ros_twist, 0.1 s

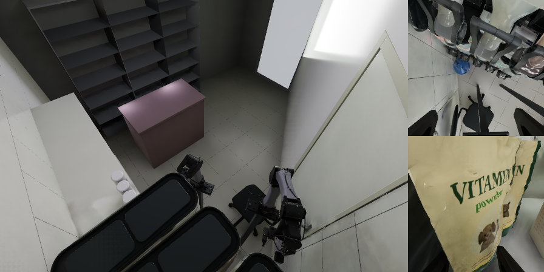R 420 -318 360, 94 -31 -12, -32 -95 -1, 57. L 278 273 514, 44 -2 -90, -1 -100 1, 92. Camera 554 42 1526, -59 -25 -77, -39 92 0

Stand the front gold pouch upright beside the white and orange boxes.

right_twist: {linear: {x: -0.004, y: 0.002, z: 0.003}, angular: {x: 0.00, y: 0.00, z: 0.00}}
right_gripper: {position: 0.057}
left_twist: {linear: {x: 0.000, y: 0.000, z: 0.000}, angular: {x: 0.00, y: 0.00, z: 0.00}}
left_gripper: {position: 0.092}
